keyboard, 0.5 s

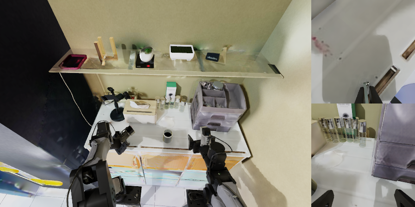R 232 679 359, -14 31 94, 99 0 14, 88. L -160 759 348, 44 82 38, 66 -1 -75, 9. Camera 774, 0 75 66, 100 -1 0

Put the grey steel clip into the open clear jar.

R> x1 L> d29 r47 s1 k2 q5 j2 x5
